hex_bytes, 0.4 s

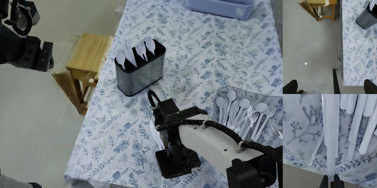R 92 733 314, 0 100 -1, 97 0 26, 9. L -265 475 488, 7 88 47, 98 2 -18, 94. Camera 777, 0 78 63, 100 0 0

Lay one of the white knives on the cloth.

7FA8017E5800800800FFF800800800800800800000
